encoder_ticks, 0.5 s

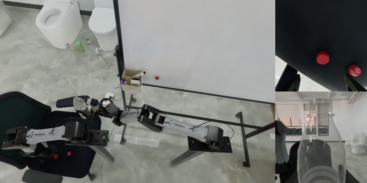R joints 74 189 140 65 -10 3, 175 387 945, 10 96 27, 99 -10 0, 60. L joints 96 191 106 -4 -1 55, -43 670 535, -2 1 -100, 67 -75 -2, 73. Camera -195 46 1799, 49 2 -87, 5 -100 0
2886,4204,3644,2789,1932,2081,60,3146,4225,3255,2002,2036,2669,73

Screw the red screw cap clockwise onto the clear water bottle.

2885,4233,3651,2785,1928,2080,55,3149,4240,3257,2016,2040,2676,73
